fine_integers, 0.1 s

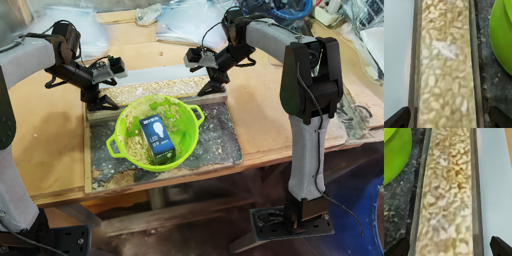R 420 -102 82, -5 68 -73, 99 14 7, 88. L 388 147 79, 4 -60 -80, -100 -8 2, 88. Camera -95 0 736, 47 -9 -88, -10 -99 5
41973,-10183,8191,-16265,-19320,-7133,8817,38765,14740,7864,19352,-17683,6331,8791

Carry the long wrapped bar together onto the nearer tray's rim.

41929,-10469,10189,-16565,-19160,-7208,8758,38965,15096,10201,19633,-17822,6694,8820
